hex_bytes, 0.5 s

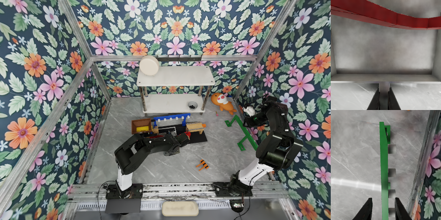R 525 732 469, -6 97 24, 99 2 17, 32. L 35 880 359, -5 96 29, 99 0 16, 12. Camera 908, 0 78 63, 100 0 0

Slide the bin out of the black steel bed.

800800800800800800A866DE8087B57FC80580AFFF
